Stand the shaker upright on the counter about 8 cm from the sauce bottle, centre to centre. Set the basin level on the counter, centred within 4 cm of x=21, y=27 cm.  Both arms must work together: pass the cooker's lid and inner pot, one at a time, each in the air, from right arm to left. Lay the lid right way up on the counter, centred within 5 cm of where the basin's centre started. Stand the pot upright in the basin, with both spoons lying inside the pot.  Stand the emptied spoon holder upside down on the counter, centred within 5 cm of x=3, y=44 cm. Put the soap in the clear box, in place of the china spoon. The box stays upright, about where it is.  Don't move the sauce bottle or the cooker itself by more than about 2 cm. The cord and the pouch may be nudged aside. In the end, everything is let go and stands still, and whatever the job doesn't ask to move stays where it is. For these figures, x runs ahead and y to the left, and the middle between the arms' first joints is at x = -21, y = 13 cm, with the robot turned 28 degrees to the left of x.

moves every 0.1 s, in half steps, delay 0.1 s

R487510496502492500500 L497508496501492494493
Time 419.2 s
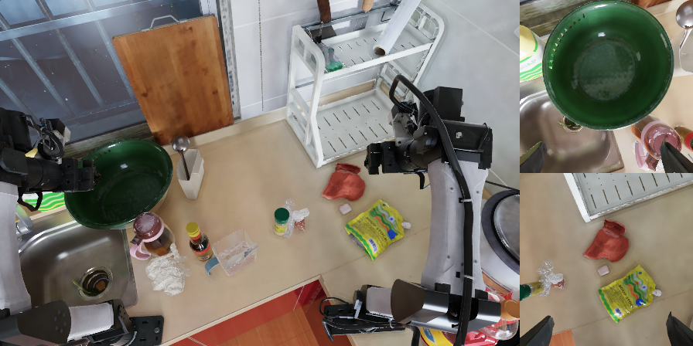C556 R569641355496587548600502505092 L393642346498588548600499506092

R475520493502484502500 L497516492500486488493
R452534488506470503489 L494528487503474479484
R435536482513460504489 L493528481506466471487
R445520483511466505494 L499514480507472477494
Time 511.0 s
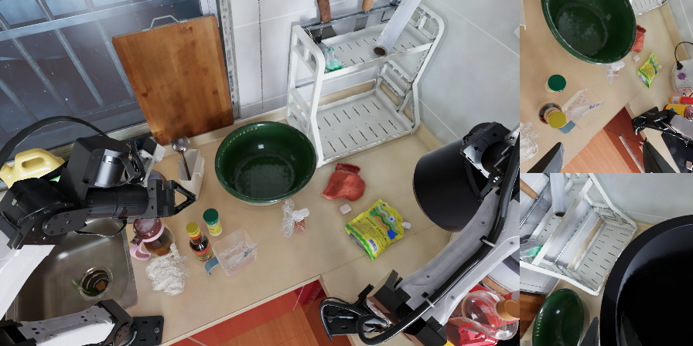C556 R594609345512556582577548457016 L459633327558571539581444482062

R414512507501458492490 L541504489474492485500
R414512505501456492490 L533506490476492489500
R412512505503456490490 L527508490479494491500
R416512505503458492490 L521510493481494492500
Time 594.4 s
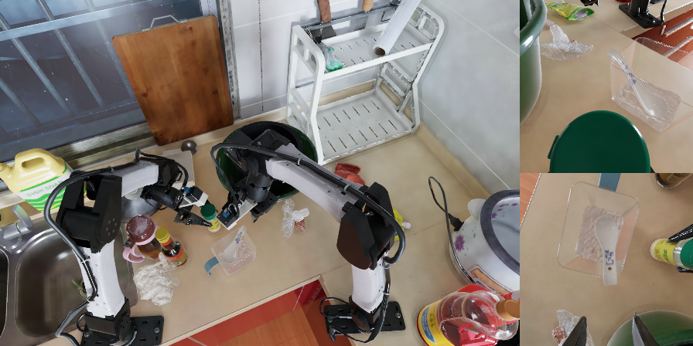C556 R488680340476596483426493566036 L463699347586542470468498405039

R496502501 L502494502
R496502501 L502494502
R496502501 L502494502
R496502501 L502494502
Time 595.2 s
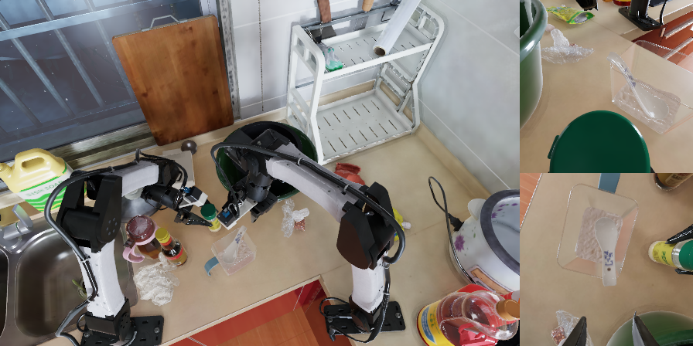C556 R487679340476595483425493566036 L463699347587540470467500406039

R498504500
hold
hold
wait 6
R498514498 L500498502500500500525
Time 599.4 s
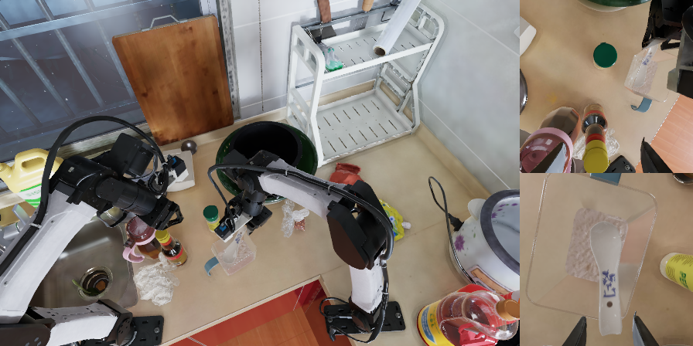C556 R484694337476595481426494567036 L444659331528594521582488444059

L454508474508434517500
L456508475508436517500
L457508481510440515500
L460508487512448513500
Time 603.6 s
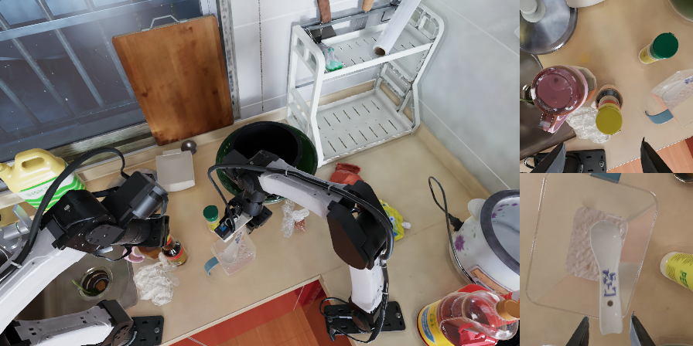C556 R485694337476595482426494567030 L436660322501593536600501495059

R498500498500500500490
R498500498500500500490
R500500498500500500490
R500500498498500500491
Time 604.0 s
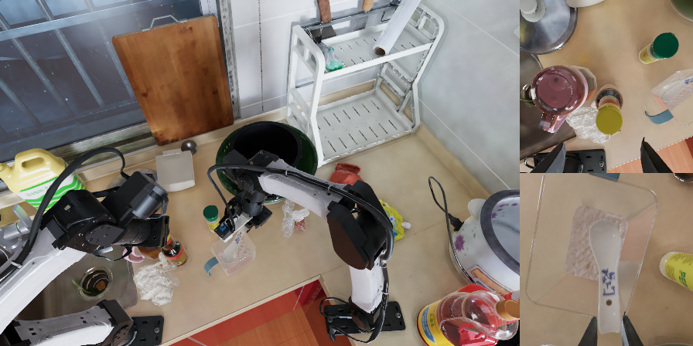C556 R484694338476595482426494567018 L436660322501593536600501496059

R500500498498500500495
R500500498498500500495
R500500498498500500495
R500500498498500500505
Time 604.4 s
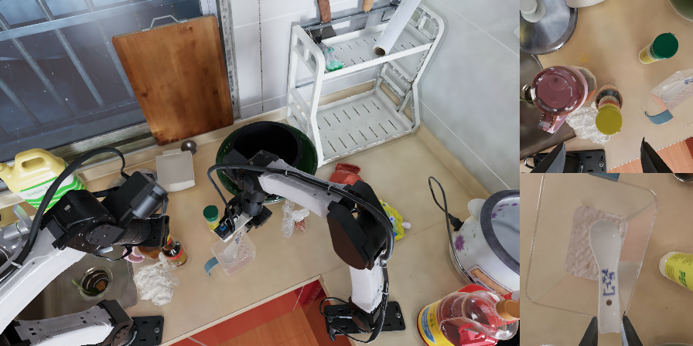C556 R484694338476595482426494567018 L436660322501593536600501496059

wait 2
R499480504 L504524501492500501494
R495462509 L507548505482500500494
R488434518 L507556505480502501494
R483420526503500506500 L506552503480502501500
R485438524 L508532499488504498500
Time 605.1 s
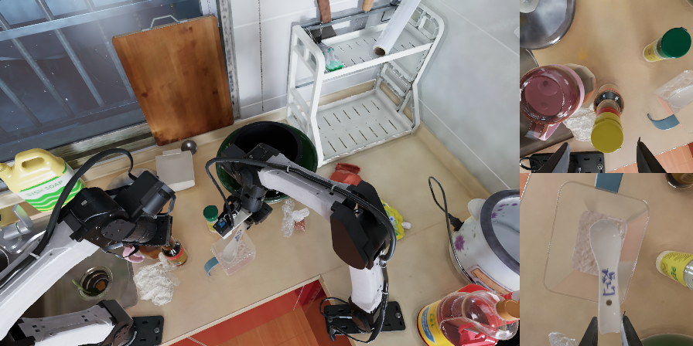C556 R484685338477595481426496567018 L436668323499596529600502497051

R489438526503504506500 L506528499490504497500
R495434525503508506500 L504528501494504497500
R497442527503508506500 L504524501494504499500
R507444537505522509500 L502520500494504499500
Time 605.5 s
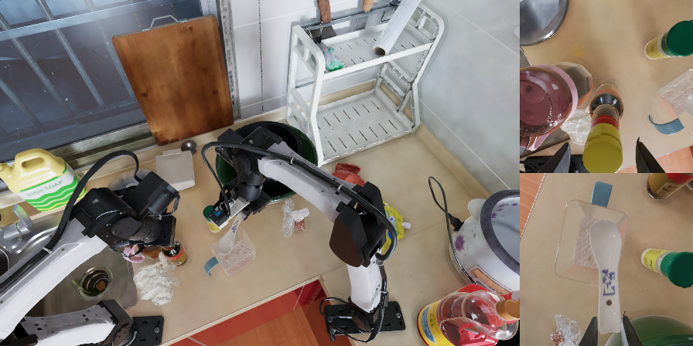C556 R483674339475595483427492567018 L437672324499596527600502497051

R518450546504536512500 L502518500494504499500
R527450551504546516500 L502514500496504499500
R531440548507552519500 L502508498496504499500
R530434544509552523500 L502504498
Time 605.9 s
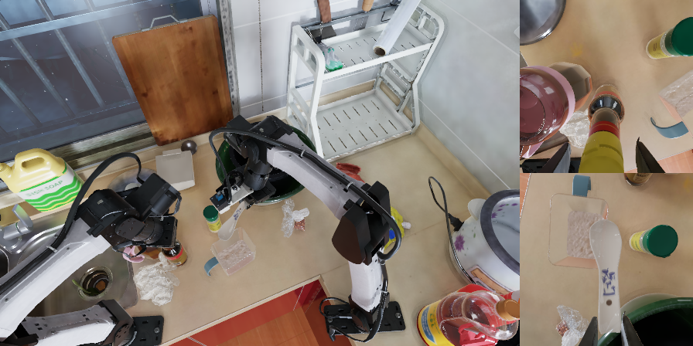C556 R487670347469594491441488580018 L437674324499596527600502497051

R533440538507552521500 L502504498
R533452538503554520500 L502504498
R533460538500554518500
R533464538500554518500
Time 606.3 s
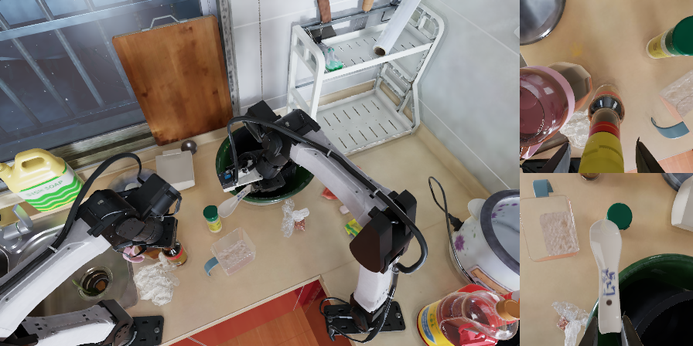C556 R491662353459591504465480591018 L437674324499596527600502496051

R533464540502554518500
R533466540500556516500
R536470542500556514500
R536476546500558514500
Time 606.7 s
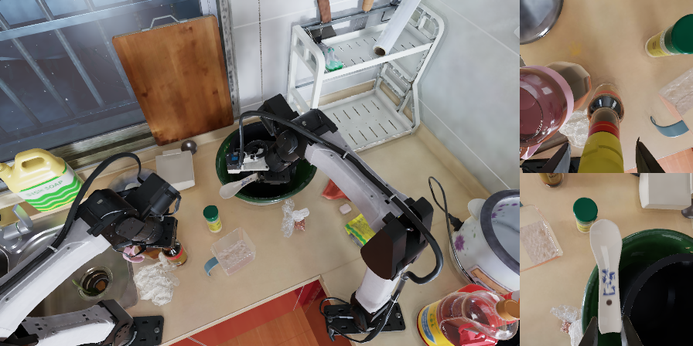C556 R495659359455588516491477597018 L437675324500597525600501495051

R536480546500558512500
R536482546500558512500
R536484546500560512500
R537488548498560512500
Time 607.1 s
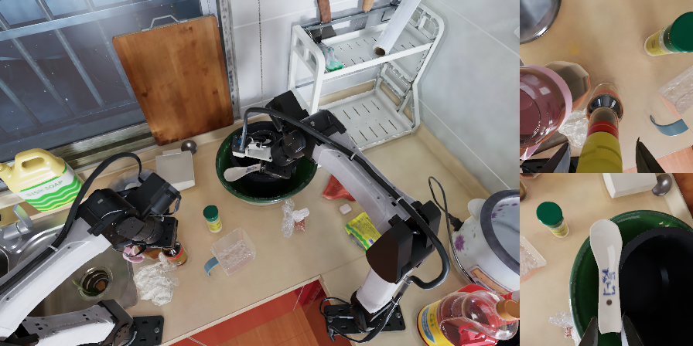C556 R498658366456585528518478596018 L437675324501597525600501495051

R538490547498560512500
R535498552495560511500
R535504554493560507500
R531520565488558502500
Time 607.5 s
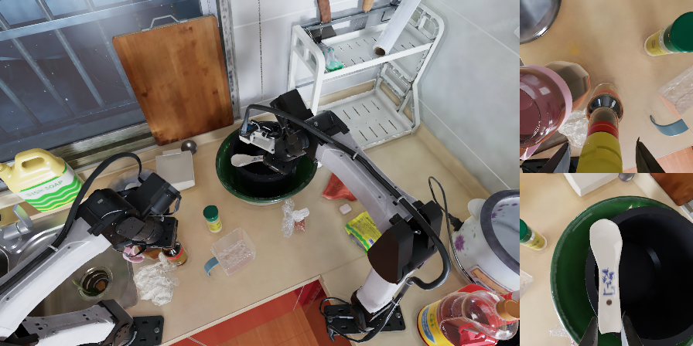C556 R501659371460584535541482589018 L437675324501597525600501495051

R525536579486558498500
R519554584483548490500
R516560579480538484500
R513552571484530484500
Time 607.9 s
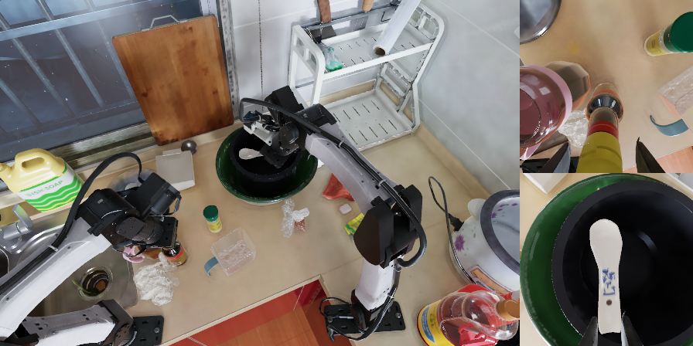C556 R502668381473591532562491578018 L437675324501597525600501495051

R510554563486522486500
R509560555488516485500
R510546545492512489500
R513550535495510491500
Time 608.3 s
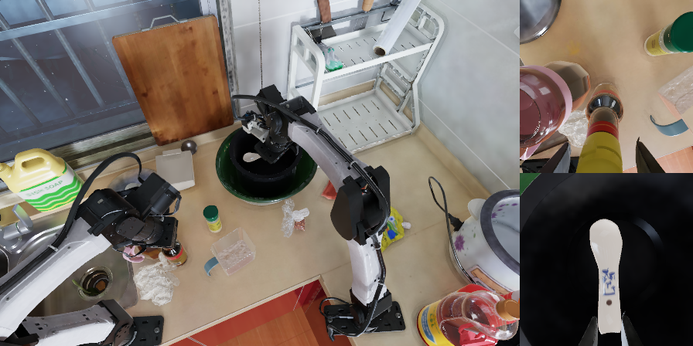C556 R502678387482595525566493575018 L437675324501597525600501495051

R512544529497508492500
R512542527497506492500
R512538527497506494500
R511534525499506496500
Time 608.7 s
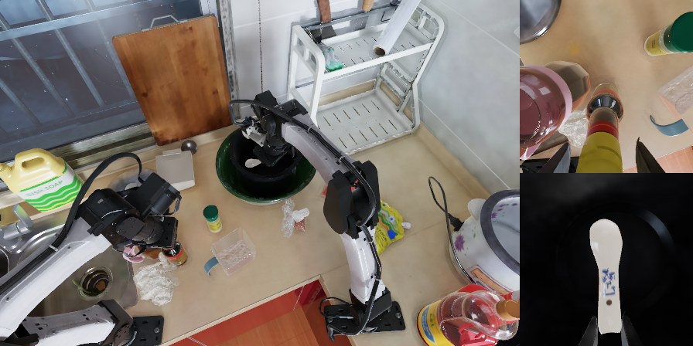C556 R502686388487597519567495574018 L437675324501597525600501495051

R509524525504506497500
R511524523504506497500
R516530516499506496500
R516534512497504494500
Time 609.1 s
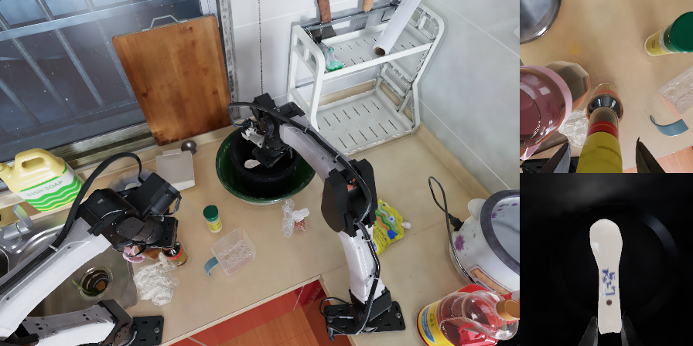C556 R501688390486597521567494574018 L437675324501597525600501495051

R516534514499504494500
R516536514499504496500
R516536512499504496500
R515528510499504496500
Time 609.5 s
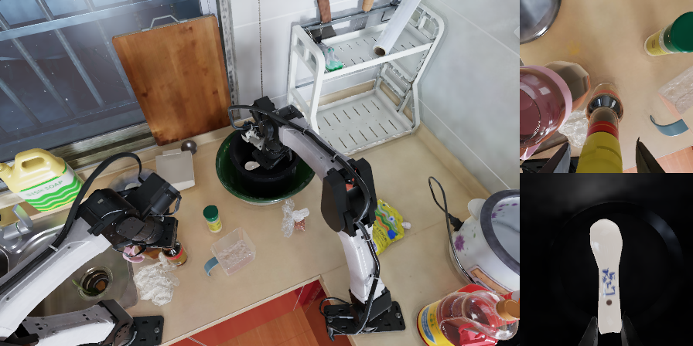C556 R501691390486597520567494574018 L437675324501597525600501495051

R516520512499504496500
R516514512499504496500
R516512514
R514512514
R514512514
R514512514
R514512514
R514512514
R514512514
R514512514
R514512514
R514512514
R514512512 L500500500500500500493
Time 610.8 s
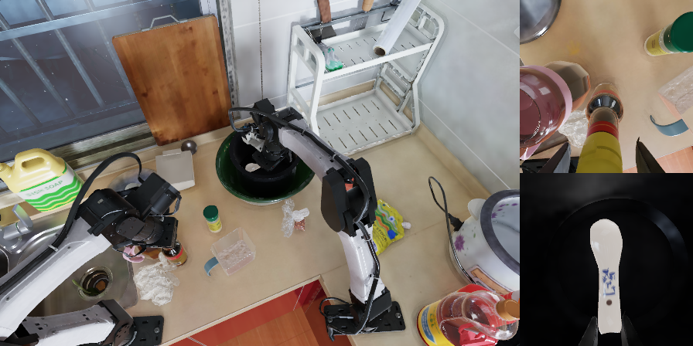C556 R501692390487597520568494573018 L437675324501597525600501495051

R511512511 L500500500500500500493
R507510507 L500500500500500500486
R505508505 L500498500500500500486
R505508505 L500500500500500500486
